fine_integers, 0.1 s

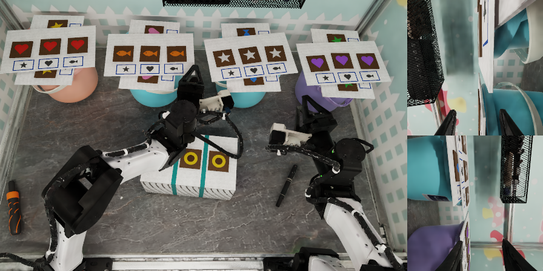R 382 -286 236, 97 22 -1, 1 0 100, 45. L 493 -10 199, 99 -14 0, 0 1 -100, 45. Camera 3 -1 873, 42 -4 -91, -1 -100 5
38184,-28569,23635,11069,13814,13696,4486,49343,-980,19916,-11313,13137,-13047,4486

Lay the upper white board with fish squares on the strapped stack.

38183,-28557,23643,11075,13818,13694,4402,49565,-801,19315,-11396,13298,-12943,4380
